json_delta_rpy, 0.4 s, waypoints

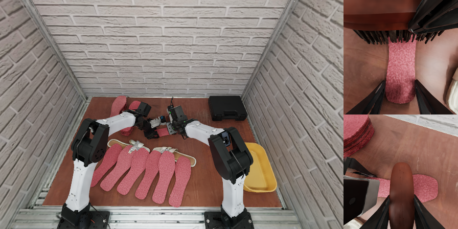R 457 -67 72, 58 25 -77, 39 -92 0, 43. L 442 33 15, 16 -46 -87, -95 -32 0, 56. Camera -52 -57 802, 63 -1 -78, 0 -100 1

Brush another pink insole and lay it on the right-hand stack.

{"right": {"position": {"x": -5.3, "y": 4.7, "z": -28.8}, "rotation": {"roll": -0.8, "pitch": 1.2, "yaw": -1.3}, "grip": 0.30}, "left": {"grip": 0.49}}
